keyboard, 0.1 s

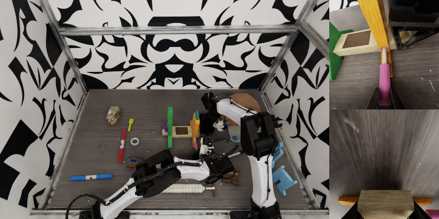R 190 854 545, -25 97 0, 3 1 -100, 60. L 158 852 424, -14 52 85, 98 22 3, 15. Camera 882, 0 78 63, 100 0 0

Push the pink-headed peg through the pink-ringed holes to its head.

R> x14 L> w3 x15
